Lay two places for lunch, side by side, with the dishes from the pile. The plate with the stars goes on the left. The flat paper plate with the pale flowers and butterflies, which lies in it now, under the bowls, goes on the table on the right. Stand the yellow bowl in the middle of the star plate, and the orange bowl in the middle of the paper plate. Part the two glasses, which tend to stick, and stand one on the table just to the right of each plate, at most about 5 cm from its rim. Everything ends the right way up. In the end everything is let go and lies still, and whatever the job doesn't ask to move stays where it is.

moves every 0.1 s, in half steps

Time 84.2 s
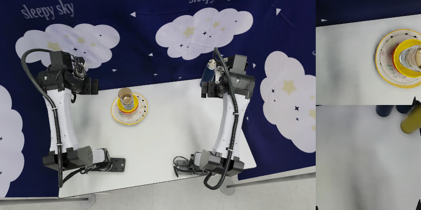C562 R560655351502588548600501494092 L425657359501588548600500498092

R475516504508488507500 L512506501498512501500
R449534507516474512500 L523512501497524499500
R449530502514474513500 L522512502497524499500
R435524501516468517500 L531516504496530497500
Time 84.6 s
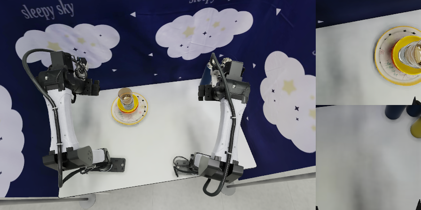C562 R557660352497586551600504499092 L426658359503588547600500493092

R424526507521462518500 L537518505495536498500
R412536506523456522500 L541520505494542497500
R407540504524452523500 L542520502494544497500
R406538503525452525500 L544518501494544497500
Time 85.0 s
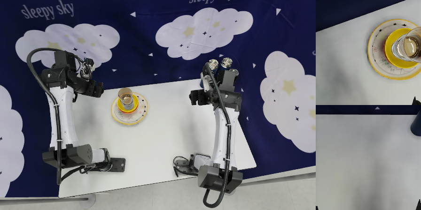C562 R546667355478577560597512520092 L431660359511589543597500474092

R405538501525450525500 L546516501496546497500
R405536501525450525500 L545514503498546496500
R404536499525450525500 L544512501498546496500
R403536497525450525500 L544514501498546496500
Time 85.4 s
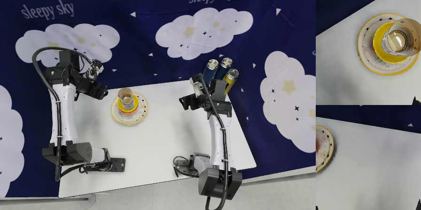C562 R534675357457564563589517542092 L436662359520590538589500455092

R404536495525450525500 L544514501498544496500
R406538494523452526500 L546512501501544497500
R407542491520452525500 L546514501501544497500
R408544488517452527500 L545514499501546497500
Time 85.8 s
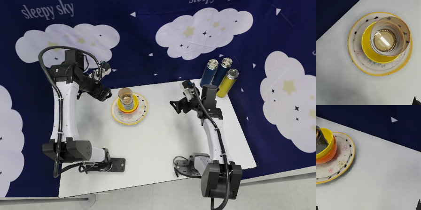C562 R521682359437548561575517564092 L442664359526590534578501438092

R409548487516452526500 L543514500501546497500
R413548485514452526500 L543514500503544496500
R414546483513452525500 L543514500503544496500
R415544485513452525500 L541514501503544496500
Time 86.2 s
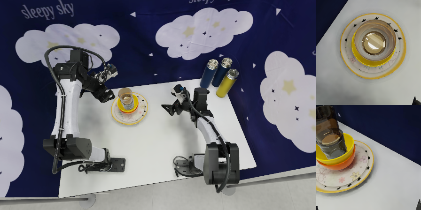C562 R509689361420532551557513581092 L447666358532590529564502423092

R415540485513452525500 L539514502503544496500
R420542482511454524500 L536522503498538496500
R431542478506458520500 L531528504494530497500
R442538477500464516500 L527528504491522496500
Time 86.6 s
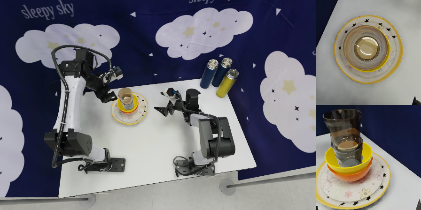C562 R499694362410519538540506591092 L450669359535591524552502414092

R454528477500472513500 L522532507493516495500
R462520480499476512500 L519530506494510494500
R470518482498480508500 L518526508497508495500
R474516485497482506500 L515522508497506495500
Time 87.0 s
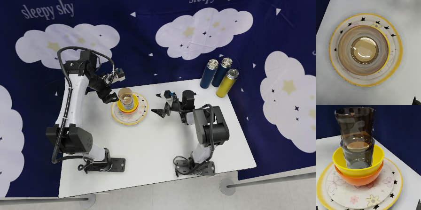C562 R494698361405513529530505595092 L451673360536591519548500412092

R476510488499484507500 L515520508497506495500
R475506491502484508500 L514520506499504494500
R476506493501486506500 L515520508499504494500
R477504494501486506500 L514520506496504493500
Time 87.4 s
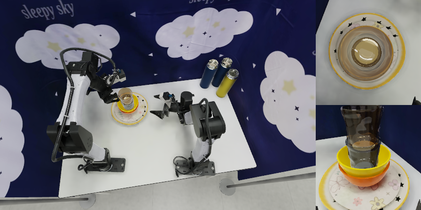C562 R491701360403510524525504597092 L451677361536592519547499412092

R480498497503488505500 L515512503496504493500
R486494499502490504500 L514510501497504495500
R487492498501492502500 L514504501499504494500
R488490499501492502500 L514504501499504494500
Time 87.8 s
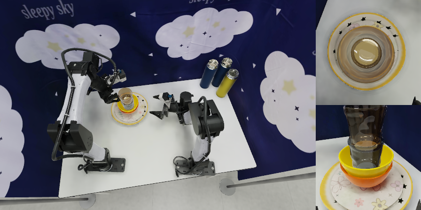C562 R491702360403509522523504597092 L452678361536592518547499412092

R488490499501494502500 L513502500499504494500
R488488499504494503500 L513502500499504494500
R488488499504494503500 L513502500499504494500
R488490499504494503500 L513502500499504494500
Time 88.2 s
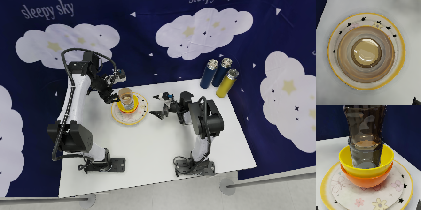C562 R491702360403509522523505597092 L452678361536592518547499412092

R488490499503494501500 L513502500499504494500
R488492499503494501500 L512504501500504496500
R488490499503494501500 L507504501
R488488499504494503500 L503502501
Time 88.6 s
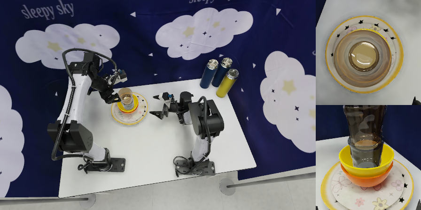C562 R491702360403510522523506597092 L453678361538591517546498411092

R488488499504494503500
R488488499504494503500
R488490499504494503500
R488490499504494503500
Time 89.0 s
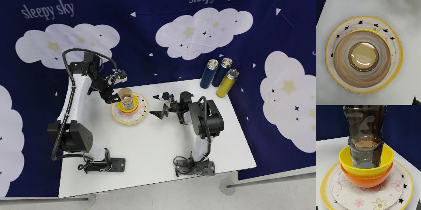C562 R491702360403509522523505597092 L453678361538591517545497411092

R488490499503494501500
R488492499503494501500
R488490499503494501500
R488490499504494503500
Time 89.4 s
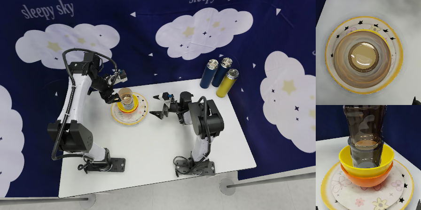C562 R491702360403509522523506597092 L453678361538591517545497411092

R488488499504494503500
R488488499504494503500
R488490499504494503500
R488490499504494503500
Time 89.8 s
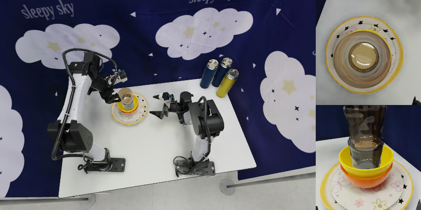C562 R490701360403509522523505597092 L453678361538591517545497411092

R488492499503494501500
R488494499501494502500
R488492499503494501500
R488492499503494501500
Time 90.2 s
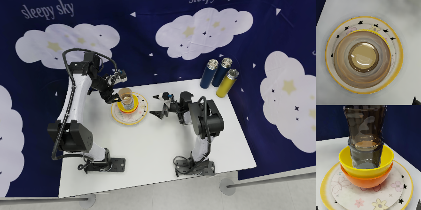C562 R490702360403509522523505597092 L453678361538591517545497411092

R488492499503494501500
R488490499504494503500
R488490499504494503500
R488490499504494503500
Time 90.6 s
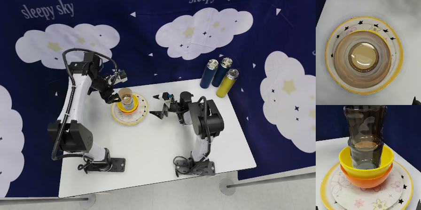C562 R490701360403509522523505597092 L453678361538591517545497411092

R490492498503494501500
R490492498501494502500
R476490502504492503500 L524516515
R463486506505492504500 L545530528
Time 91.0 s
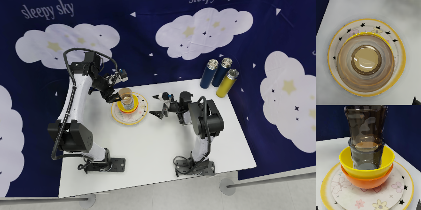C562 R490701360403509522522505597092 L454678363539590518545499411092

R453484509505492504500 L560544531
R464488510 L539534518492494502500
R464490513 L516544505492490502500
R459490517502500504500 L501556502497490504500
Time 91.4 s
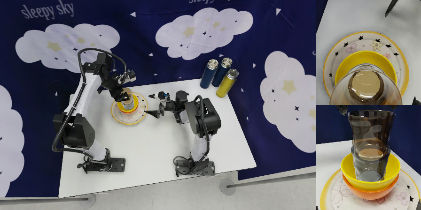C562 R484700361402507518518503598092 L462686368541590517543498410092

R450490517 L498560496497492504500
R449492518500500504500 L496546493498494505500
R450490520 L494522494500496504500
R450490520 L494508494500496504500
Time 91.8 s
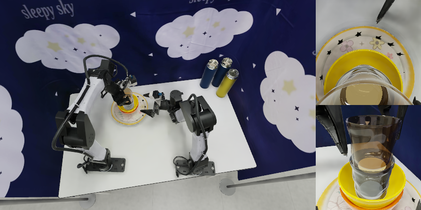C562 R477699362402506517517503599092 L463695367540590515544495410092

R450490520500502504500 L495498498503496505500
R449490518 L496494500505496504500
R449494518498502505500 L496494500502496504460
R449492518 L496492497502496504460
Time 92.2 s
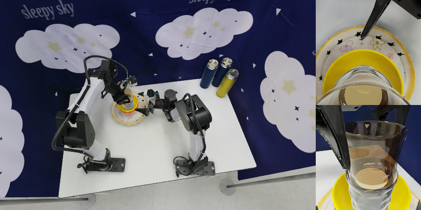C562 R470699363401504517517503599092 L463696367540590515544495410071

R447492519 L495492498502496504475
R446492518 L496492500502496504475
R443494517 L496492500502496504475
R445500516 L496492500
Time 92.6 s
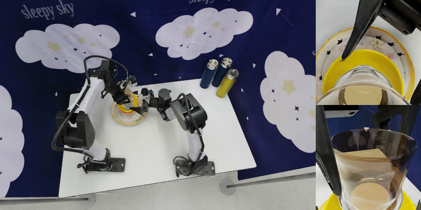C562 R463698365401503516517502599092 L463696367540590515544495410072

R447502515 L496492500
R449500516 L495492498
R464498513496502502476 L496492500
R476498511498502501476 L496492500
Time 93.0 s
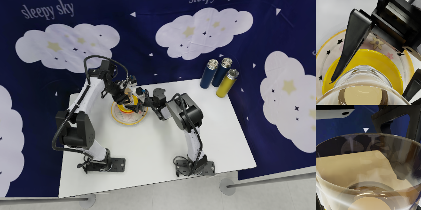C562 R456699366401503517517503599079 L463696367540590515544495410072

R486498508498502501489 L496492500
R486498503498500501494 L496492500
R486498503498500501494 L496492500
R486498503498500501494 L496492500
R494500506498502501504 L496470502506498503490
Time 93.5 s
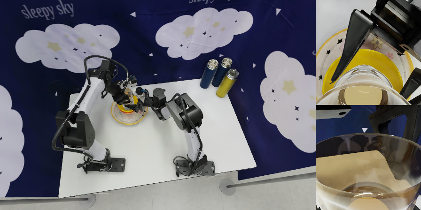C562 R456699367402503518518503598074 L463696367539591515545496411072

R501502506 L497448506506498503490
R501502506 L498428510508498502490
R503506510 L500410513510500497490
R508514511498508496500 L481414524514496492490
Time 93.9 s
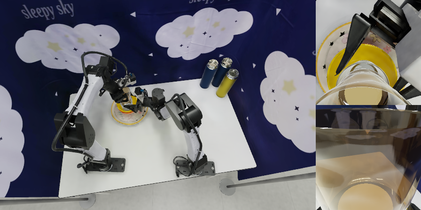C562 R455698366401503516516505599074 L461689366535593515547496412072

R508508511501506497500 L453440527511490492490
R508506507 L449462523507488492490
R508506507 L441470525507488492490
R508504507 L435476528510488493490
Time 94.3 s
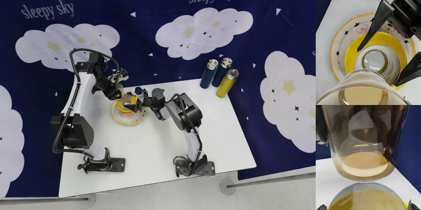C562 R455698367401503517517505598074 L451685368533593519556497417072

R508504507 L425482529507486492490
R508504507 L447484524507492492490
R507506505 L448486526507494492490
R507504505 L444488528506492490490
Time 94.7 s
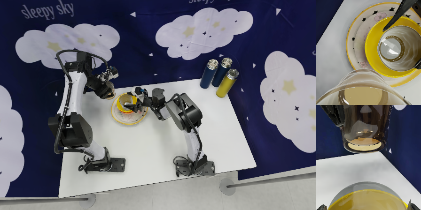C562 R455698367401503517517505598074 L441684370531593522563498422072

R507504505 L435488530506490490490
R507504505 L452488528507494492490
R507504505 L480488522507502492490
R507504505 L499486519507506492490
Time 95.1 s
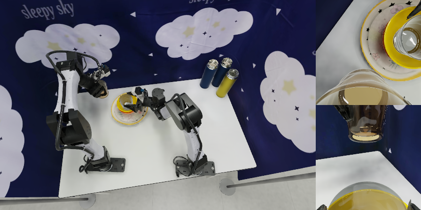C562 R455698367402503517517504598074 L431684372529593524568498427072

R499496503502502495514 L504486516507506492490
R488488499504500491514 L503488519506506490490
R487484500505498479509 L502488517506506490490
R487478500505498470500 L502488517507504492490
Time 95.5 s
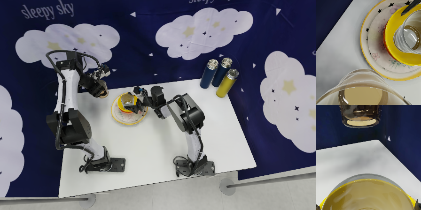C562 R456702368403516518519508598088 L431684372529593523568497427072

R487478498506496465500 L504488516509504491490
R485478497510496463500 L504488516507504492490
R479478500511494462500 L504488516507504492490
R478480501511494462500 L504488516507504492490
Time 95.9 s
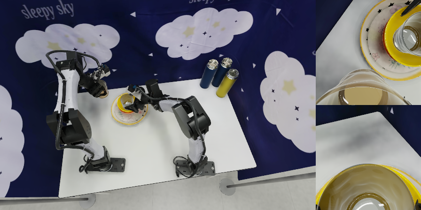C562 R456704367409539515521510597088 L431684372529593523568497427072

R480486504512496464500 L504488516507504492490
R480490504511496465500 L504488516507504492490
R480486504511496478500 L504488516507504492490
R480482509513496491500 L503490514507504492490
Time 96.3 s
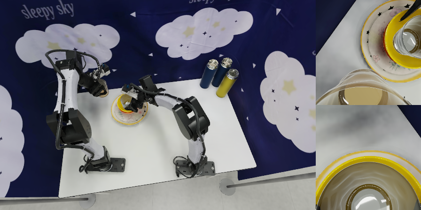C562 R456706367420559514521506598088 L432683373531592525567497426072

R480482506511496499500 L501496511503504494490
R483488502505498502462 L501498506
R485492501502498504462 L500498504
R488496502502500504479
